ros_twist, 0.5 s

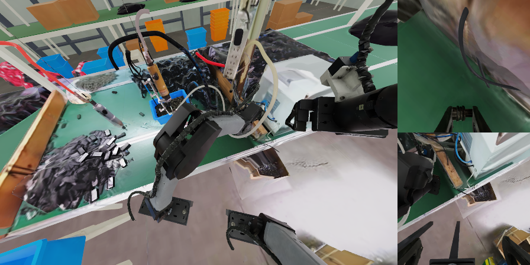R 270 -224 302, 46 -1 -89, 1 -100 2, 93. L 420 -107 15, 49 -14 -86, -28 -96 0, 24. Camera 56 1 550, 50 17 -85, 19 -98 -8

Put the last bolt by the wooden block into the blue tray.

right_twist: {linear: {x: 0.000, y: 0.000, z: 0.000}, angular: {x: 0.00, y: 0.00, z: 0.00}}
right_gripper: {position: 0.093}
left_twist: {linear: {x: -0.051, y: 0.105, z: 0.139}, angular: {x: 0.02, y: 0.05, z: 0.07}}
left_gripper: {position: 0.000}
